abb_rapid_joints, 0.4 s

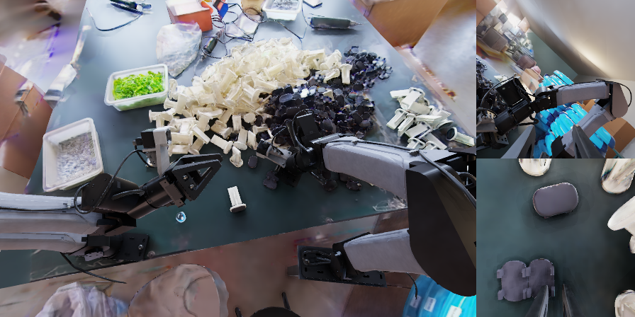R joints 23 86 40 -25 -14 -42, 249 -154 20, 19 35 -92, 91 -41 3, 17. L joints -68 67 13 73 -3 -45, 140 -2 275, 41 -86 31, -73 -11 67, 39. Camera -44 -80 628, 48 8 -87, 8 -100 -5
T_ROB_R: MoveAbsJ [22.9,85.7,39.7,-24.7,-13.8,-41.5], vmax, fine, tool0;
T_ROB_R: g_MoveTo 16.9;
T_ROB_L: MoveAbsJ [-68.1,67.3,13.4,72.8,-3.3,-44.6], vmax, fine, tool0;
T_ROB_L: g_MoveTo 39.2;

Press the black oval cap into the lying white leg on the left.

T_ROB_R: g_MoveTo 0.0;
T_ROB_L: g_MoveTo 39.0;
